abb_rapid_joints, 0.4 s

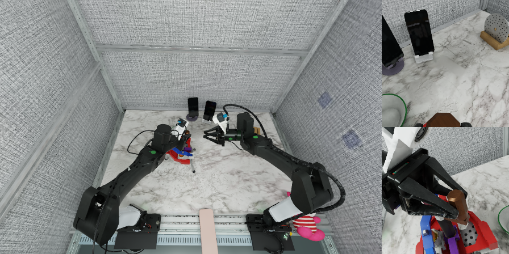R joints 23 92 64 6 -56 -3, 339 -8 262, 15 96 -22, 94 -21 -26, 24. L joints -25 75 50 2 15 6, 358 88 237, 69 -61 -38, -66 -75 0, 29. Camera -100 82 882, 62 -2 -79, 0 -100 2
T_ROB_R: MoveAbsJ [23.3,91.7,63.7,5.7,-56.1,-3.1], vmax, fine, tool0;
T_ROB_R: g_MoveTo 23.6;
T_ROB_L: MoveAbsJ [-24.7,75.2,49.9,1.8,15.4,6.3], vmax, fine, tool0;
T_ROB_L: g_MoveTo 29.2;

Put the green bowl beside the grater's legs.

T_ROB_R: g_MoveTo 23.8;
T_ROB_L: MoveAbsJ [-23.2,69.1,52.2,-6.7,16.8,6.9], vmax, fine, tool0;
T_ROB_L: g_MoveTo 27.8;
